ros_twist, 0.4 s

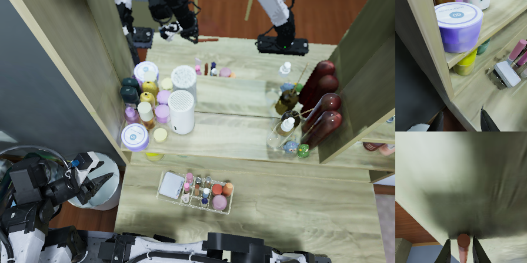R -4 36 16, -5 -33 -94, 99 -17 1, 22. L 207 237 141, 62 -62 -48, -71 -71 0, 38. Camera 16 -23 896, 40 2 -92, 8 -100 1

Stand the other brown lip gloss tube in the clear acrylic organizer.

right_twist: {linear: {x: -0.003, y: 0.000, z: 0.003}, angular: {x: 0.00, y: -0.01, z: -0.02}}
right_gripper: {position: 0.004}
left_twist: {linear: {x: 0.000, y: 0.000, z: 0.000}, angular: {x: 0.00, y: 0.00, z: 0.00}}
left_gripper: {position: 0.039}
